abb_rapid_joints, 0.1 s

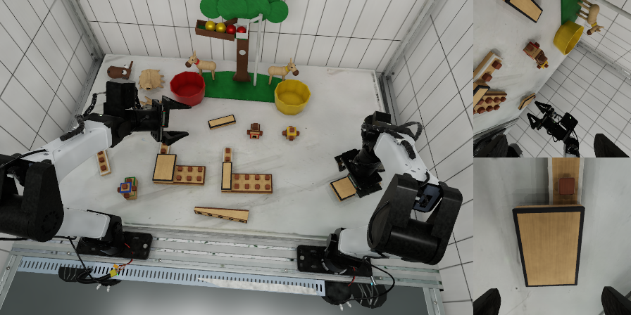R joints -12 80 51 -60 2 52, 217 -355 78, 0 -2 -100, -90 -43 1, 85. L joints -7 77 44 -8 49 -88, 321 133 186, 39 -81 -43, 63 -11 77, 75. Camera -147 -41 847, 48 3 -88, 7 -100 1
T_ROB_R: MoveAbsJ [-11.8,80.3,51.2,-59.9,1.6,52.5], vmax, fine, tool0;
T_ROB_R: g_MoveTo 85.2;
T_ROB_L: MoveAbsJ [-7.1,76.8,44.3,-7.7,49.3,-88.0], vmax, fine, tool0;
T_ROB_L: g_MoveTo 75.4;

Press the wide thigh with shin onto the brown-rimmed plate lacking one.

T_ROB_R: MoveAbsJ [-12.1,79.7,52.6,-62.2,0.1,51.8], vmax, fine, tool0;
T_ROB_R: g_MoveTo 85.7;
T_ROB_L: g_MoveTo 75.2;
